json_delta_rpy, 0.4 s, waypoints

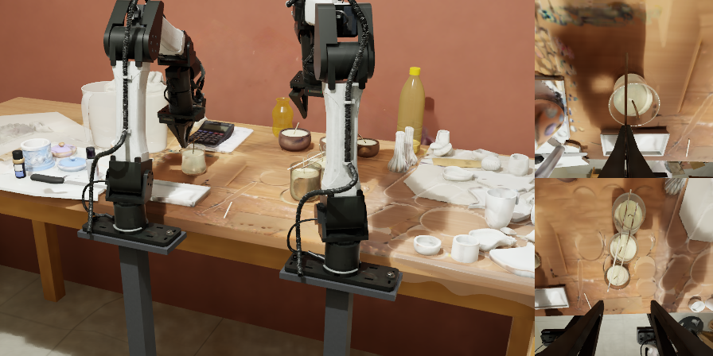R 322 -75 204, 22 -2 -97, -5 -100 1, 60. L 342 277 86, 8 0 -100, 3 -100 0, 1. Camera -957 -442 602, 86 33 -38, 36 -93 0

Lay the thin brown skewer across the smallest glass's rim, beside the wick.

{"right": {"position": {"x": 0.0, "y": -0.2, "z": -0.1}, "rotation": {"roll": -0.1, "pitch": 0.0, "yaw": 0.0}}, "left": {"position": {"x": -2.1, "y": -0.7, "z": -3.1}, "rotation": {"roll": 0.1, "pitch": -0.5, "yaw": -0.2}, "grip": 0.00}}
